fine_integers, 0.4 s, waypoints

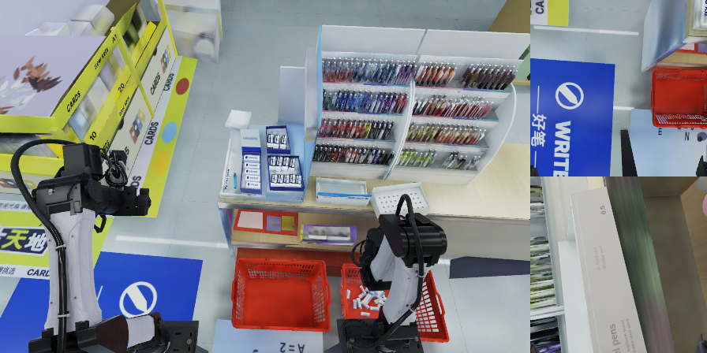R 334 -405 27, 74 -61 -28, -21 19 -96, 90. L 277 350 298, 44 -1 -90, -2 -100 0, 92. Camera -94 16 955, 56 -1 -83, -1 -100 0
33358,-40532,2740,-9139,19631,-14656,9042,27735,34962,29753,30527,-361,7068,9180

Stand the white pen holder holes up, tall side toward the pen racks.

31997,-42039,4695,-15320,16516,-15486,9157,27743,34958,29768,30523,-364,7079,9180
